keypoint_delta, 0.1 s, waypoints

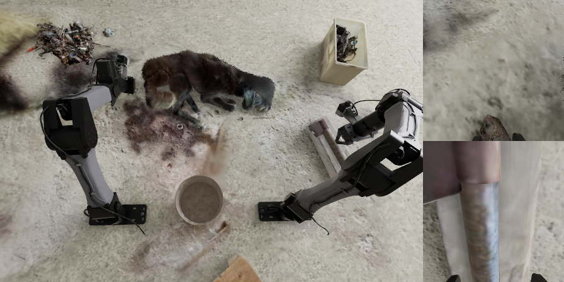R 545 711 279, 0 100 -1, 95 0 31, 56. L -338 786 571, 9 70 70, 99 1 -14, 25. Camera 818, 4 94 34, 100 -4 0

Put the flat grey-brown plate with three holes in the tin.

R500500501496500496505500499 L501466501494496505502496503
